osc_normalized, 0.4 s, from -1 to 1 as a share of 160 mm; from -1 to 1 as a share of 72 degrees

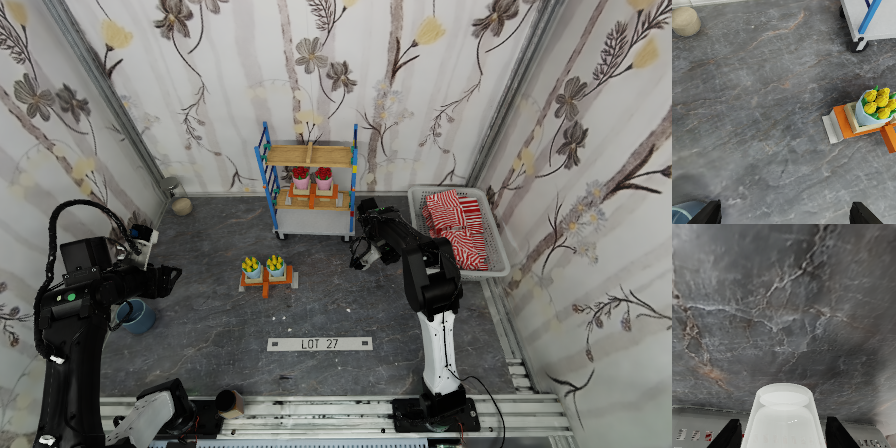R 442 -249 48, 21 -39 -90, 91 41 4, 42. L 262 337 251, 69 -14 -71, -18 -98 1, 70. Camera -123 -67 891, 63 0 -77, -1 -100 0

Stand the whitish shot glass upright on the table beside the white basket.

[-0.016, -0.002, -0.029, -0.005, 0.010, -0.003, 0.24, 0.000, 0.000, 0.000, 0.000, 0.000, 0.000, -0.48]
